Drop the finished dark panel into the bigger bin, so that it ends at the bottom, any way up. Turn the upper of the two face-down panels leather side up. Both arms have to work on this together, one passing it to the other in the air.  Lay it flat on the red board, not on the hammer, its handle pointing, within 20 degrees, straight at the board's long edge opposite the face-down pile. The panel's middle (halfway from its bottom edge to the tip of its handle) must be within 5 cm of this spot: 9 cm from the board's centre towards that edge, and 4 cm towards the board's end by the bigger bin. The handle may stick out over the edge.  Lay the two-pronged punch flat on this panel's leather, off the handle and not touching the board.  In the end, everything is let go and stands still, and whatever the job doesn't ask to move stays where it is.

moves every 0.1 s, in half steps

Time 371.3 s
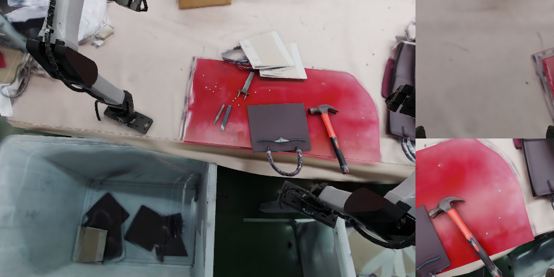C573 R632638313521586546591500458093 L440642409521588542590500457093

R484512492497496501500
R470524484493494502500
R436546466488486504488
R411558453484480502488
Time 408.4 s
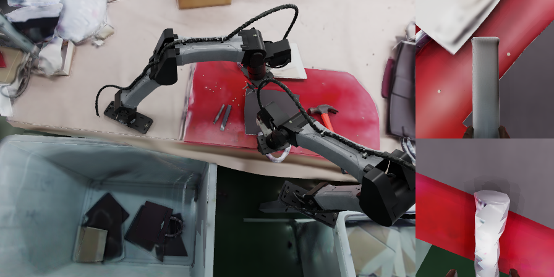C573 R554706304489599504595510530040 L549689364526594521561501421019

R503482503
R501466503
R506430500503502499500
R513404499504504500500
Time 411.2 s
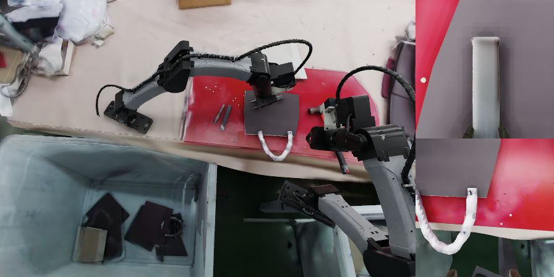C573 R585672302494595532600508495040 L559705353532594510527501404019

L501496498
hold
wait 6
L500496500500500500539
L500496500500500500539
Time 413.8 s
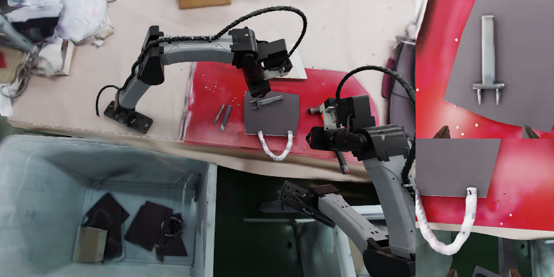C573 R585672302494595532600508495040 L546676351537592510526500403057

L449430498503498493500
L470476499
L481498499
L487500501
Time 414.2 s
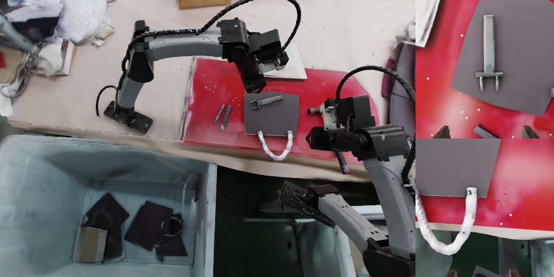C573 R585672302494595532600508495040 L542671351539592510526499403057

L489496500
L491494501
L491494501
L491494501
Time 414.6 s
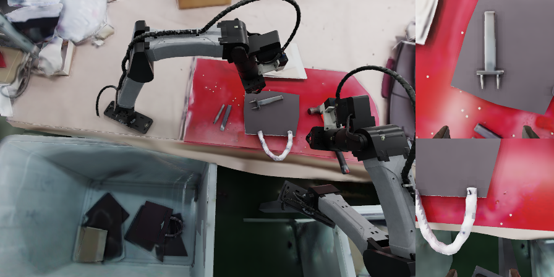C573 R585672302494595532600508495040 L542672351537592510526500404057

L494490500
L497486501
L500486500
L502490501
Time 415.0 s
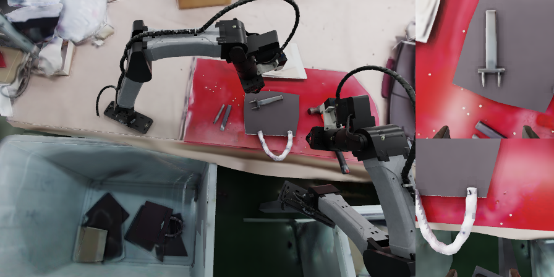C573 R585672302494595532600508495040 L541670351538592511527501404057

L502496501
hold
hold
hold
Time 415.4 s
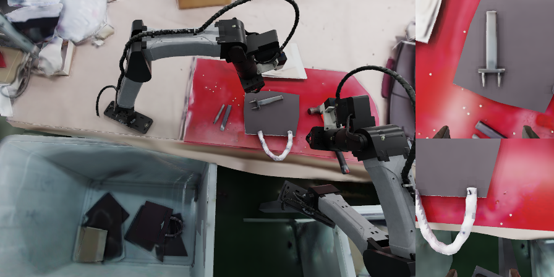C573 R585672302494595532600508495040 L541670351538592511527500404057

hold
hold
hold
hold
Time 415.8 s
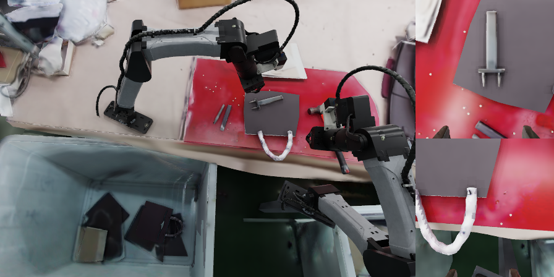C573 R585672302494595532600508495040 L541670351538592511527500404057

hold
hold
hold
hold
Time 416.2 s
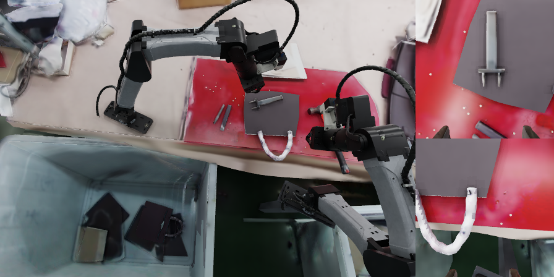C573 R585672302494595532600508495040 L541670351538592511527500404057

done
